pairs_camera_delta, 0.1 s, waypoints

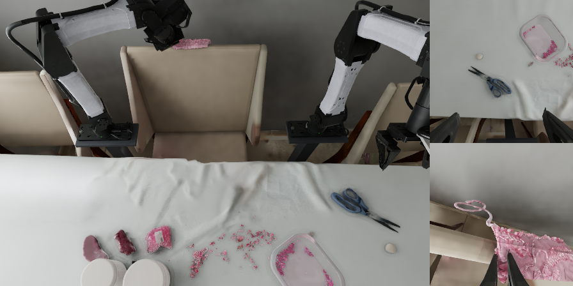R -151 -358 891, 5 -18 98, 91 -40 -12, 9. L 433 47 578, 0 85 53, -100 0 1, 92. Camera 842, 0 -47 -88

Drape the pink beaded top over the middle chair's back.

R: position x=+3 y=+3 z=+7 rotation rx=-4.5 ry=+0.9 rz=-0.3 grip=-9 | L: position x=+0 y=+0 z=+0
